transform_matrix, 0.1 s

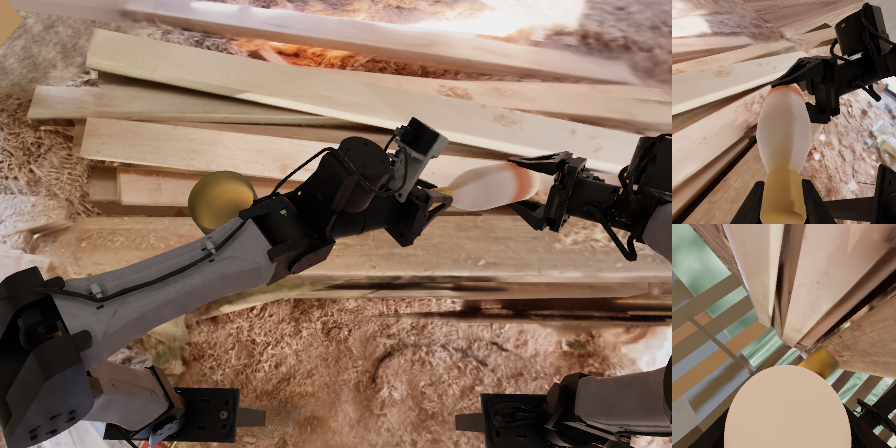R 346 -243 142, 49 81 -32, -63 7 -77, 62. L 280 -109 217, 38 -81 -45, -78 -54 30, 28. Camera -8 -5 763, 41 6 -91, 2 -100 -5
right matrix: 0.603 -0.632 0.486 0.346 -0.580 0.070 0.811 -0.243 -0.547 -0.772 -0.324 0.142; gripper: 0.062
left matrix: 0.488 -0.785 0.383 0.280 -0.239 -0.542 -0.806 -0.109 0.840 0.301 -0.452 0.217; gripper: 0.028

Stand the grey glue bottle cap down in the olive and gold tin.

right matrix: 0.576 -0.669 0.470 0.341 -0.570 0.083 0.817 -0.241 -0.586 -0.739 -0.333 0.140; gripper: 0.022
left matrix: 0.171 -0.904 0.393 0.279 -0.429 -0.427 -0.796 -0.106 0.887 -0.033 -0.461 0.214; gripper: 0.017
